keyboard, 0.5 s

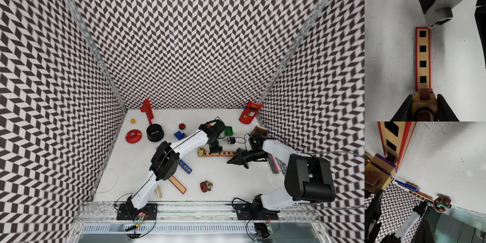R 264 712 270, -80 60 -6, 44 51 -74, 0. L 223 714 353, 49 87 0, 0 0 -100, 32. Camera 797, -1 78 63, 100 1 0

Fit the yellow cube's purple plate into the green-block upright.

L> e3 x32
